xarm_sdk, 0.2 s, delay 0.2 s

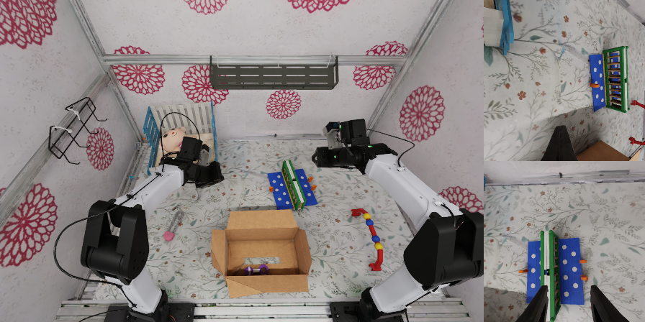R 451 -224 200, 62 20 -76, 13 -98 -16, 45. L 411 134 139, 38 -52 -76, 0 -83 56, 0. Camera -57 52 803, 64 1 -77, -1 -100 -1
right.set_servo_cartesian([451.2, -224.4, 200.4, -168.3, -39.0, 0.1])
right.set_gripper_position(415)
left.set_servo_cartesian([411.5, 133.9, 139.2, 143.5, -18.4, 12.9])
left.set_gripper_position(0)

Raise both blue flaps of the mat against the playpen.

right.set_servo_cartesian([454.3, -286.0, 198.1, -162.4, -39.9, -2.5])
right.set_gripper_position(423)
left.set_servo_cartesian([422.1, 85.7, 107.5, 142.8, -17.4, 14.2])
left.set_gripper_position(2)
